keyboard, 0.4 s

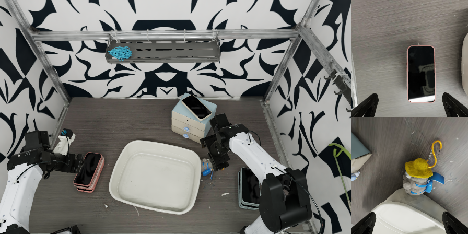R 141 791 414, -22 96 17, 37 24 -90, 89. L -404 751 376, 5 88 47, 99 3 -16, 90. Camera 910, 0 78 62, 100 0 0

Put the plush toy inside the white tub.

R> a13 f8 w8 k2 e5 j3
